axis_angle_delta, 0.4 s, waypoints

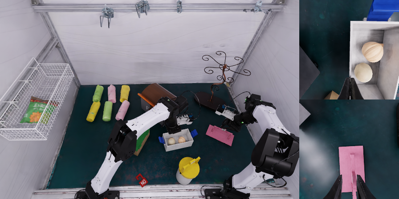R 323 -353 121, 25 36 -90, 82 -58 0, 25. L 302 -73 104, 4 -21 -98, -98 -21 0, 3. Camera -133 63 875, 65 -1 -76, -2 -100 0

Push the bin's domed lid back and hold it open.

right position: 2.1 4.4 0.9; rotation: -0.27 -0.07 -0.96 17.5; gripper: 1.9
left position: 0.0 5.1 7.2; rotation: -0.58 -0.20 -0.79 9.3; gripper: 0.0
